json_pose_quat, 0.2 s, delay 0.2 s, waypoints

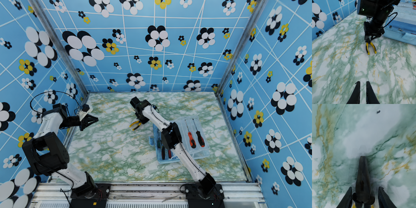R 455 51 18, 26 5 -96, -73 -64 -23, 39. L 342 314 195, 42 -75 -51, -86 -50 2, 11. Camera -114 -53 901, 63 1 -77, 1 -100 -1
{"right": {"position": [0.455, 0.051, 0.018], "rotation": [0.077, -0.899, 0.417, -0.110], "gripper": 0.039}, "left": {"position": [0.342, 0.314, 0.195], "rotation": [0.252, 0.757, -0.429, 0.424], "gripper": 0.011}}

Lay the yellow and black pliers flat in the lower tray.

{"right": {"position": [0.459, 0.050, 0.011], "rotation": [0.082, -0.900, 0.414, -0.108], "gripper": 0.000}, "left": {"position": [0.341, 0.314, 0.195], "rotation": [0.252, 0.759, -0.430, 0.419]}}
